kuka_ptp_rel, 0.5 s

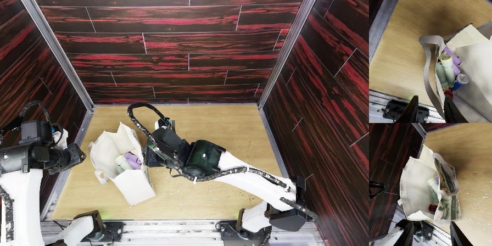R joints 67 84 96 -52 13 54, 184 55 353, 49 61 -62, 30 -79 -54, 46. L joints 13 59 83 -86 8 -12, 195 327 298, 46 -3 -89, 36 -91 21, 32. Camera -119 -59 886, 63 0 -78, -1 -100 -1

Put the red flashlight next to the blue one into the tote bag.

R: PTP_REL {A1 0.05, A2 0.21, A3 0.12, A4 -0.02, A5 0.22, A6 0.03}
R: GRIP(46.7)
L: PTP_REL {A1 -0.09, A2 0.01, A3 0.07, A4 -0.08, A5 -0.04, A6 -0.04}
